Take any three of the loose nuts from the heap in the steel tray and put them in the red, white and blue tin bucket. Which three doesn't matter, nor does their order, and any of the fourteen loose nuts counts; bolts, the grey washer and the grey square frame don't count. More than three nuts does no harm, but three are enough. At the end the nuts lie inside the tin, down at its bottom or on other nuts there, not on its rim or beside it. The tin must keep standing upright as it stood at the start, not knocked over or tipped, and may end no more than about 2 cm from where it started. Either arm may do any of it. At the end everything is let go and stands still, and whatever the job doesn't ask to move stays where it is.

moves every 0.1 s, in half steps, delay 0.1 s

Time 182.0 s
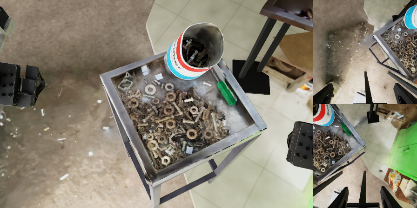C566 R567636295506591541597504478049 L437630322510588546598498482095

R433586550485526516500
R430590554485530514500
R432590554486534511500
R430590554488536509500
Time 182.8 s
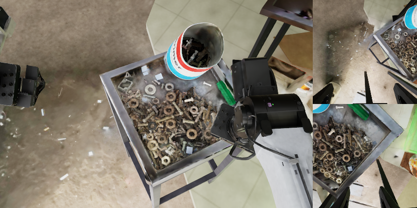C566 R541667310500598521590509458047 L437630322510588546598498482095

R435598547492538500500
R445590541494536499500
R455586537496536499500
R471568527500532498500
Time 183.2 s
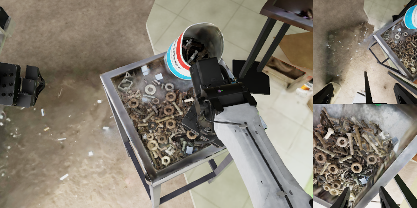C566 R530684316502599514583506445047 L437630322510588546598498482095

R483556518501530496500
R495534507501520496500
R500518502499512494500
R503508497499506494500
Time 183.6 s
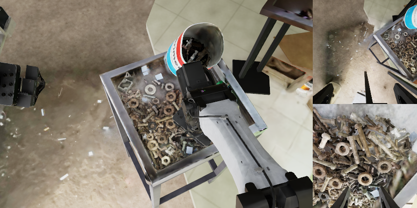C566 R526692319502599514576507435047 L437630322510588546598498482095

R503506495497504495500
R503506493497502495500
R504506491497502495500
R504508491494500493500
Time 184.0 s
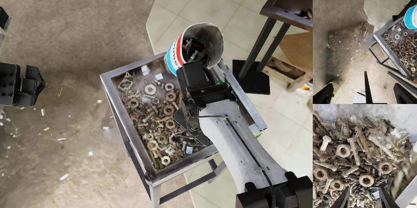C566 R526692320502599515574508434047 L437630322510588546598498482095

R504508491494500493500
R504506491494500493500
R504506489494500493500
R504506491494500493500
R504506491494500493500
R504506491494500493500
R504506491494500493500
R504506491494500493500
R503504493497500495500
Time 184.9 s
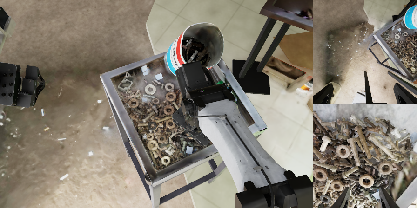C566 R526692320503599515574507433047 L437630322510588546598498482094

R503500495
R503498495
R503498495
R501498496
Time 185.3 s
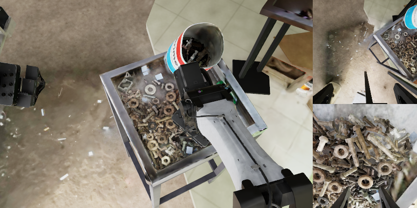C566 R527693320505599514574506433047 L437630322510588546598498482094

R501498496
R501498496
R501498496
R501498496
R501498496
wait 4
R498510498496500499500
R494522499492500500500
R494530499489500498500
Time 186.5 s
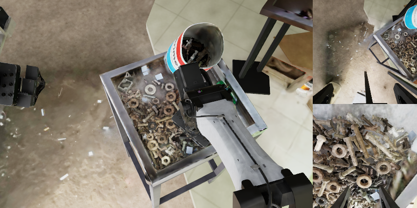C566 R527693319506599513574504433047 L437630322510588546598498482094

R494534501489500498500
R497526503494500499500
R497520507496500501500
R497516507496500501500
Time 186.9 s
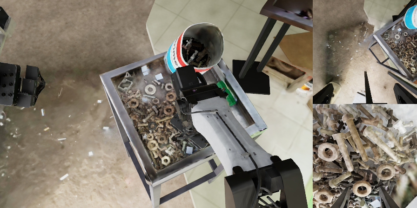C566 R526698318507600507574499433047 L437630322510588546598498482094

R496518509
R497522507496500501500
R497528505494500499500
R497528505494500499460
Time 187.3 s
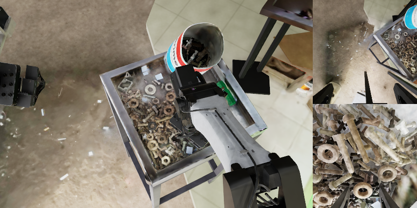C566 R526699318507600506574498433047 L437630322510588546598498482094

R498528502494500499460
R505526495494502499473
R506526490494502499474
R507526492494502499474
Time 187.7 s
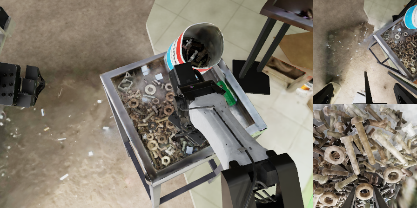C566 R525699320507600507575499434027 L437630322510588546598498482094

R507508492496502501490
R509490494501502504490
R514456499507500505490
R517422504514496507490
R521382520523490509490
R524356536529484510490
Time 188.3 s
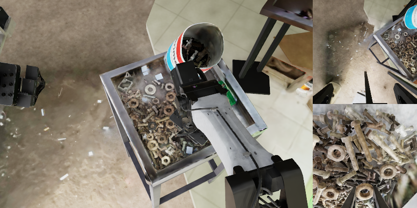C566 R526694320506599509575502434027 L437630322510588546598498482094

R520348555532474507490
R516352562532468505490
R512366571529462500490
R509376578528458498490
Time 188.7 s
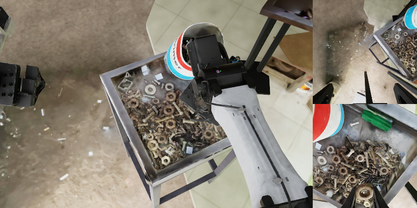C566 R530672329502597526581514442027 L437630322510588546598498482094

R505396597525454494490
R503424608521452491490
R501464615514452489490
R498486611512452489490
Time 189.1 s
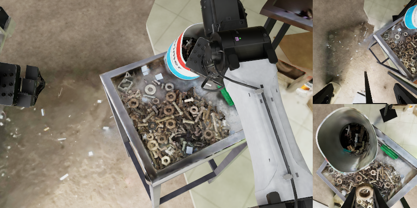C566 R531654346498591542590519462027 L437630322510588546598498482094

R496504593508458490490
R495512579508464492490
R495510544505474495490
R498502521504482499490
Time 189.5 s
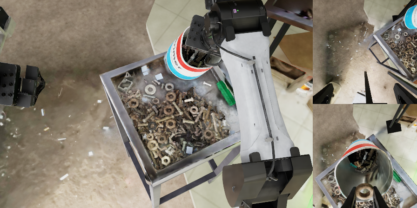C566 R530655362496589545597515479027 L437630322510588546598498482094

R500494508502488502490
R500490510505492503490
R501490514505494503490
R501496514505496505490
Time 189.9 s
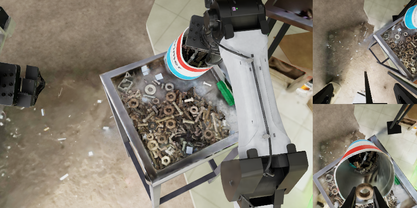C566 R530655362496590544598513483027 L437630322510588546598498482094

R501496514505496505490
R501498512505496505490
R501498512505496503490
R501498512505496503490
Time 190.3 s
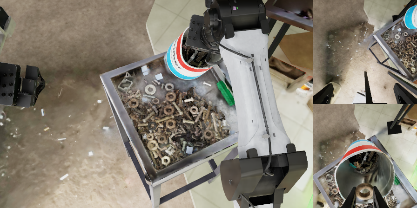C566 R530655362495590544598513483027 L437630322510588546598498482094

R501494514505496505490
R501494514505496505490
R501494514505496505490
R501496514507498505490
R501496514505498505490
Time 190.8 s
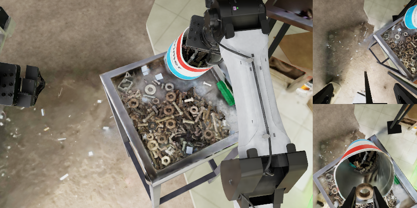C566 R530655362495590544598513484027 L437630322510588546598498482094

R501496514505498505490
R499490515507498505490
R499490515507498505490
R499490515507498505490
R501490514507498505490
R499490515507498505490
R501490514507498505490
R499490515507498505490
R499490515507498505490
R501490514507498503490
R501490514507498503490
R501514524509498502490
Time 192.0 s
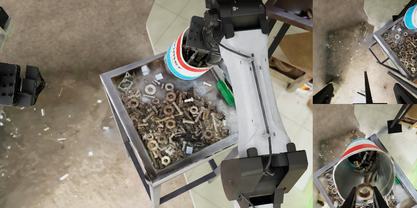C566 R530656362495590543598513484027 L437630322510588546598498482094

R501538533508500500490
R501560541506500501490
R500552547512502499490
R499540551516502500490
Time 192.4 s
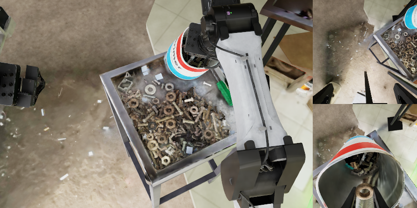C566 R530664363495591541598513483027 L437630322510588546598498482094

R498546548513502501490
R501534543511502502490
R500528539511500502490
R502522528506500501514
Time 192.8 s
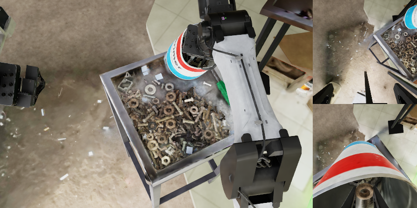C566 R530670367496590544598513483027 L437630322510588546598498482094

R502514520506500501507
R504510518504502501506
R503508516
R505508513
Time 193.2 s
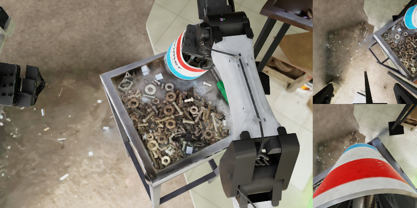C566 R529671369495589545598513484034 L437630322510588546598498482094

R505508513
R505508513
R506496507
R507482503
R508460492
R510436481
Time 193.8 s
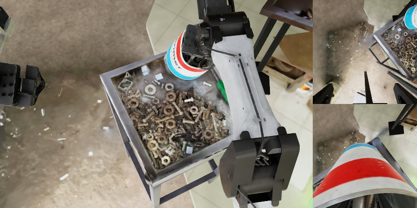C566 R529671368496589545598513483034 L437630322510588546598498482094

R511408465510490498500
R510386451513482495500
R493382420512468489509
R478394400510460488509
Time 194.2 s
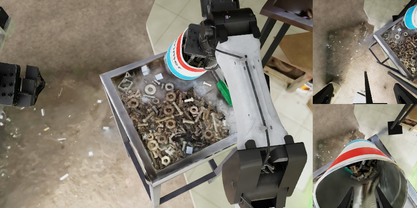C566 R530662363495589545599511487036 L437630322510588546598498482094

R457452387499456484506
R436498385490452484500
R426546397482456483500
R434568412478460484500
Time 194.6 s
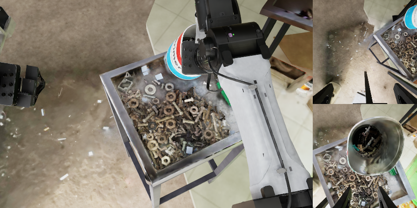C566 R524655345493591541600504507042 L437630322510588546598498482094

R447582428477468487500
R456588438479472486500
R465590450479476490500
R470596464477478491500
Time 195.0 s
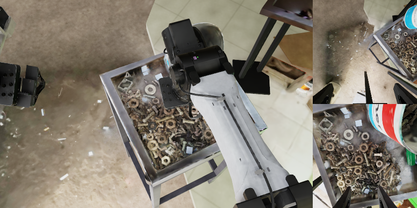C566 R515671331495597523597499524042 L437630322510588546598498482094

R479596480478484495500
R487602487476486495500
R491592488477490497500
R492574492479492498500
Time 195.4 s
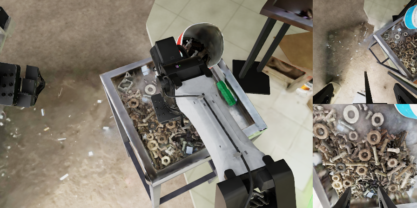C566 R513685327499599511595498531042 L437630322510588546598498482094

R492546493488494503500
R491524498495494503500
R492506500499496504500
R492504500499496504500
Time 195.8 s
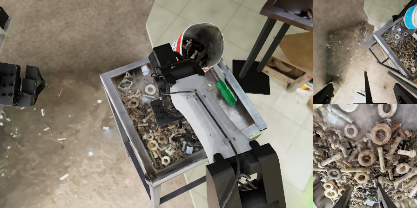C566 R513692326500600505595498532042 L437630322510588546598498482094

R493504497
R493504497
R493504497
R493504497
R493504497
R493504497
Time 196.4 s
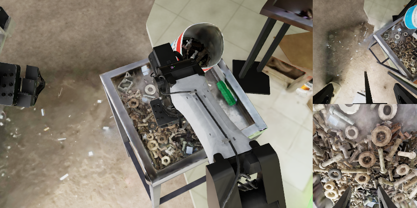C566 R512692327500600505594499533042 L437630322510588546598498482094

R495504497
R500504498
R500504498
R502504498
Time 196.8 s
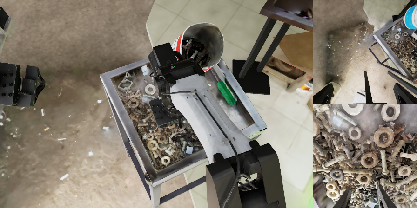C566 R512692327498600505594500534042 L437630322510588546598498482094

R502504498
R502504498
R502504498
R502504498
R502504498
R502504498
R502504498
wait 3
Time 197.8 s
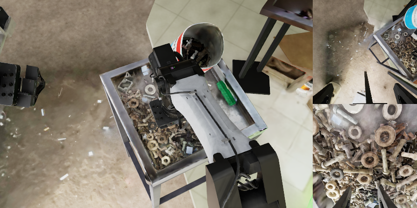C566 R512692326498600505594500534042 L437630322510588546598498482094

hold
R500512500496500499500
R498526500493500497500
R498532500491500498500
R497528503493500497500
R497518505496500499500
R495510507
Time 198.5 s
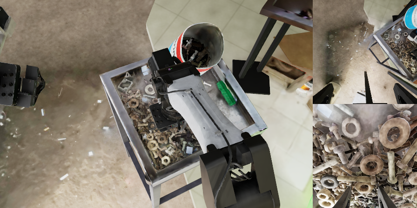C566 R512699325500600499594500534042 L437630322510588546598498482094

R494508510500500500500
R496514509498500498500
R496518509
R495524507496500499500
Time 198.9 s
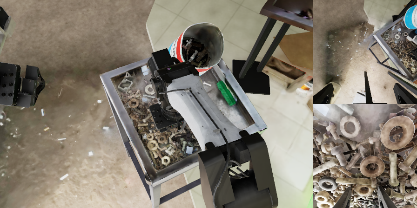C566 R512699325501600498594500534042 L437630322510588546598498482094

R495524505496500499460
R495524507498500498460
R499524504498500498471
R499524504498500498471
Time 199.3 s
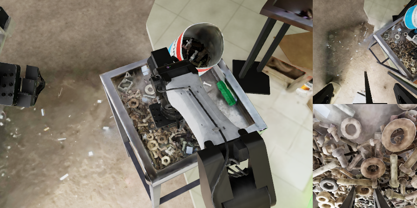C566 R512699325500600497594501534029 L437630322510588546598498482094

R498524502498500498471
R499504504502500498490
R497484505506498499490
R498450509515496501490
R497416513523494503490
R501372522532496505490
R506338529541496507490
R521324538543500507490
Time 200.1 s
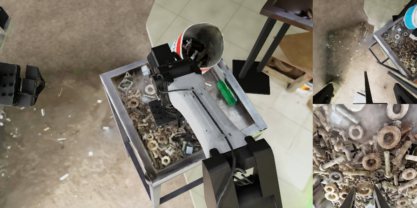C566 R511691327498600504593500536029 L437630322510588546598498482094

R535324548543504507490
R554338558541510507490
R569352565536514506490
R576374577534516507490
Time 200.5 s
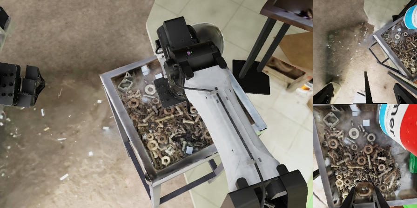C566 R515669335493597524594498534029 L437630322510588546598498482094

R573388590532518507490
R561432601526518507490
R552478605515516505490
R536510588507514505490
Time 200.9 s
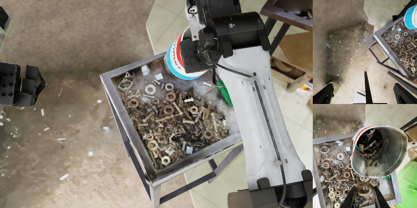C566 R527652351493591542597497523029 L437630322510588546598498482094

R526518574505512505490
R515502540505508503490
R506486517507504503490
R503476503507504503490
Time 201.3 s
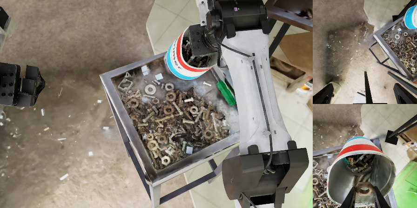C566 R531658362495591542598497518029 L437630322510588546598498482094

R503474503507504503490
R503474503507504503490
R503474503507504503490
R503472505507504503490
R501472506509504502490
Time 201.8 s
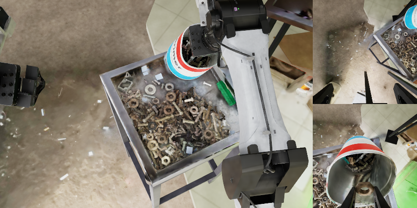C566 R531658362495591542598497518029 L437630322510588546598498482094

R501478506507502503490
R503490503
R503490503
R503490503
R503490503
R503490503
R501490504
R501490504
R501490504
R501490504
R501490504
R501490504
R501490504
R501490504
R501490504
R500490502
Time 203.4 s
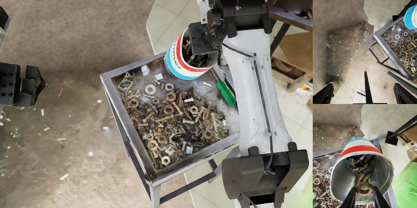C566 R531656362494590543598498517029 L437630322510588546598498482094

R500494502
R500494502
R500494502
R496516509
R493542514
R491562523500500502490
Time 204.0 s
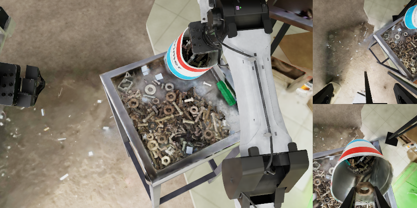C566 R531657363494590544598498517029 L437630322510588546598498482094

R491560526
R491534533511500504490
R491534533511498502490
R493530526507498503490
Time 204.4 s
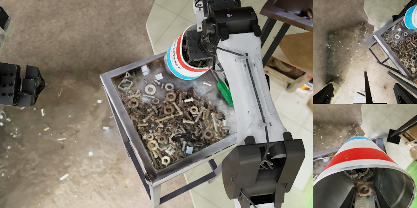C566 R530668365494591542599499517029 L437630322510588546598498482094

R495522522506498501490
R495520515504500501514
R498524509500500500507
R499524504498500498506
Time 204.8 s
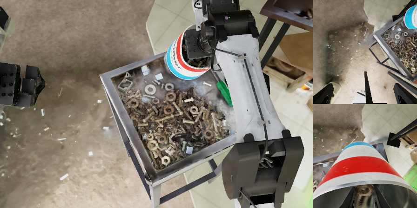C566 R530669368493589545599499517034 L437630322510588546598498482094

R498522502
R498522500
R498522500
R498522500
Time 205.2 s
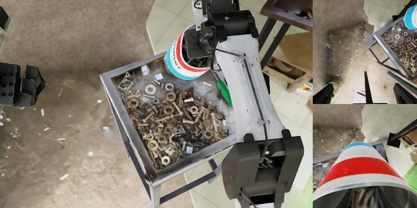C566 R530669368493589545599499517037 L437630322510588546598498482094

R499506494
R502492489
R505466476
R507440468
R507428459499512506500
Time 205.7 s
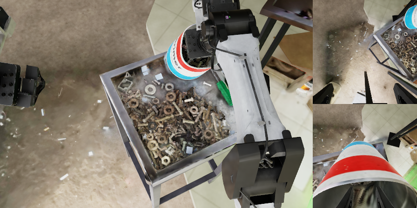C566 R530667367493589545599499517037 L437630322510588546598498482094

R509420455503524514500
R504424444502536520505
R498430435501544524505
R492452426496548528500
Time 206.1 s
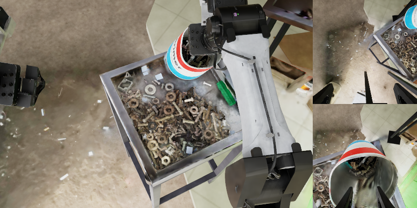C566 R530657362493588547600505506039 L437630322510588546598498482094

R485472423491550526500
R472498420487550525500
R464514418485550524500
R459534415482550520500
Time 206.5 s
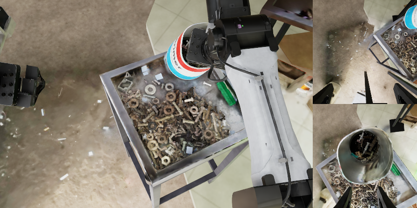C566 R528654350492590543597518482041 L437630322510588546598498482094

R460542419483552516500
R460554423483552514500
R459560425480554513500
R457568427480554511500
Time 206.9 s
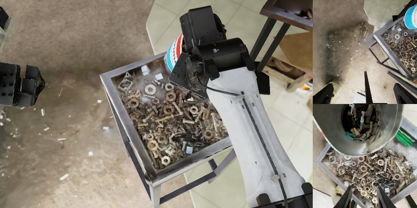C566 R520663336492594532588521458041 L437630322510588546598498482094

R458572429479554509500
R458576431479554507500
R461576435479554505500
R465572444480554502500
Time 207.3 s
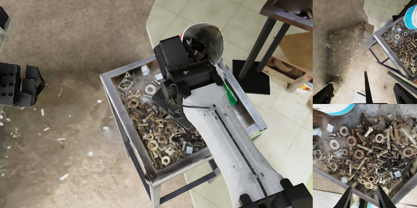C566 R512676324494598519575517436041 L437630322510588546598498482094

R468574448480554502500
R476572458480550500500
R486574462477546499500
R494560471479538498500
